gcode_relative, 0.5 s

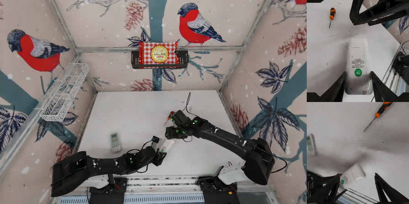R 241 -60 134, 26 32 -91, 18 -94 -28, 76. L 155 6 79, 46 -68 -57, -58 -72 38, 54. Camera -117 55 875, 64 -1 -77, -1 -100 0

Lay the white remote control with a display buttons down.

T1 G91 G1 X-7.1 Y6.8 Z-21.2 A-4.9 B8.1 C-18.0 S75.7
T2 G91 G1 X-8.7 Y-0.9 Z-15.4 A7.1 B-4.4 C-1.3 S40.1
